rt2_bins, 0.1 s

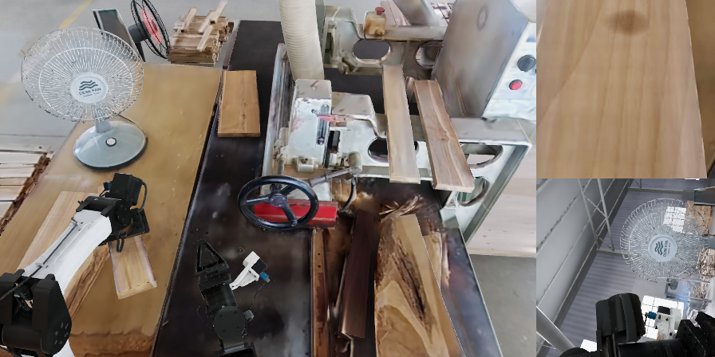R 296 -53 294, 85 43 29, 28 10 -96, 94. L 419 205 178, 41 34 -85, 48 -87 -11, 80. Camera -157 -225 1019, 68 5 -73, 7 -100 0

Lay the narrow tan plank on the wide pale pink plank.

0 129 129 114 124 140 129 0 130 128 131 127 125 128 96
